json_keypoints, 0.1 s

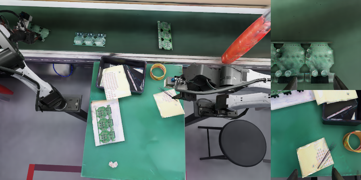R 30 -149 202, 2 56 -83, 100 -3 0, 47. L 377 591 63, 60 -24 -76, -37 -93 1, 50. Camera -198 13 962, 29 1 -96, 4 -100 0
{"right": {"points": [27.3, -216.0, 301.4, -3.9, -147.8, 201.9, 63.1, -150.1, 201.9]}, "left": {"points": [305.2, 620.6, 154.5, 364.7, 558.7, 63.6, 390.3, 624.2, 63.0]}}

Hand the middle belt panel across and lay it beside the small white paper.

{"right": {"points": [27.2, -216.1, 301.5, -4.1, -147.9, 202.0, 63.1, -150.2, 202.0]}, "left": {"points": [310.7, 612.7, 136.7, 365.9, 549.7, 43.8, 391.0, 615.7, 40.9]}}
